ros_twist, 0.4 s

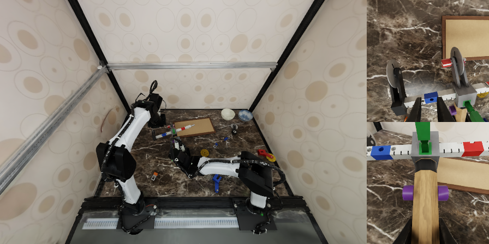R 300 92 115, 83 24 -50, 30 -95 5, 28. L 402 202 208, 30 -9 -95, 11 -99 13, 21. Camera -55 64 799, 63 -1 -77, -1 -100 0

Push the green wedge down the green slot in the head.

right_twist: {linear: {x: -0.059, y: 0.029, z: -0.037}, angular: {x: -0.06, y: 0.57, z: -0.07}}
right_gripper: {position: 0.000}
left_twist: {linear: {x: 0.000, y: -0.001, z: -0.001}, angular: {x: 0.00, y: 0.00, z: 0.00}}
left_gripper: {position: 0.020}
